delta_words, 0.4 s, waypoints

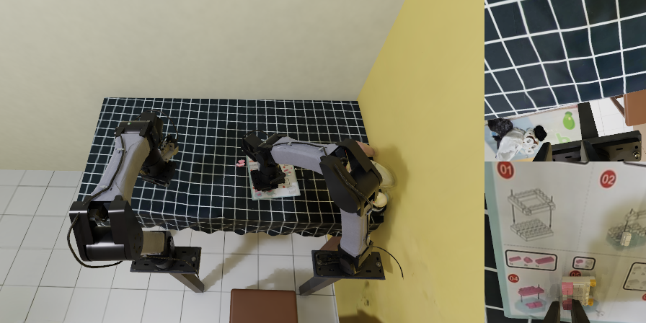R 76 857 416, 0 100 0, 98 0 22, 11. L -251 742 382, 0 100 -1, 96 0 -28, 25. Camera 879, -1 85 52, 100 1 0

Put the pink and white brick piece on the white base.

R left 1 up 35 away 2 tipaway 1 cw 1 open 1 L right 1 tipaway 0 open 1
